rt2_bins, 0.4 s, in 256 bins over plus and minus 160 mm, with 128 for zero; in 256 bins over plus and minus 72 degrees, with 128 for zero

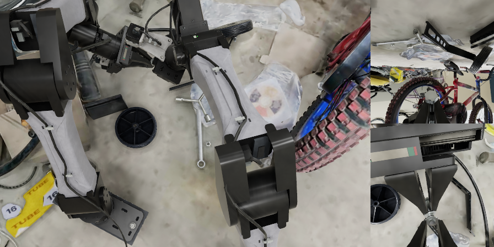R 362 223 167, 4 56 -83, 99 8 10, 16. L 356 250 145, 24 -80 -55, 96 29 -1, 7. Camera 90 17 851, 23 11 -97, 45 -89 0

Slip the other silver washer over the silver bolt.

0 128 129 128 128 128 128 227 128 127 128 128 128 128 255
